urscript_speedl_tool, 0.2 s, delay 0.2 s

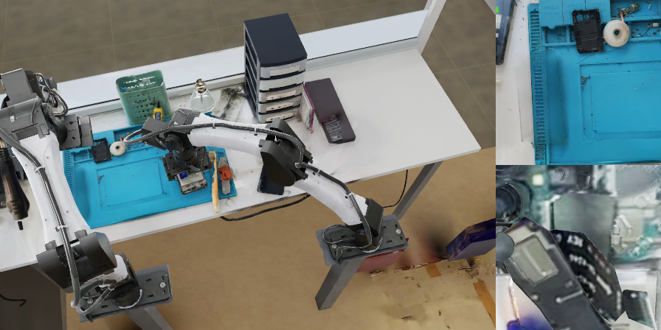R -163 1071 607, -3 99 11, 94 -1 34, 75. L -396 799 539, -11 88 46, 98 2 20, 92. Camera 1106, 0 86 51, 100 0 0

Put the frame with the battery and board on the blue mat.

speedl(in_tool([-0.008, 0.010, 0.033, -0.07, -0.05, -0.02]), a=5) # right
rq_move(78) # right
speedl(in_tool([0.000, 0.000, 0.000, 0.00, 0.00, 0.00]), a=5) # left
rq_move(0) # left
